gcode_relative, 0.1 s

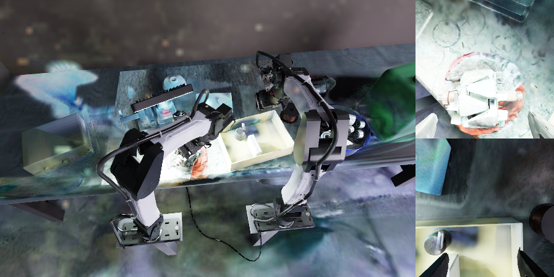R 404 -240 152, 39 6 -92, 16 -99 0, 67. L 272 74 125, 34 39 -85, 69 -73 -6, 91. Camera -177 32 854, 54 -3 -84, -10 -100 -2

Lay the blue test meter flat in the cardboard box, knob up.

T1 G91 G1 X18.6 Y22.1 Z-5.2 A0.0 B0.0 C5.8 S61.6
T2 G91 G1 X-0.8 Y-2.5 Z-11.4 A0.2 B0.2 C-0.4 S91.8
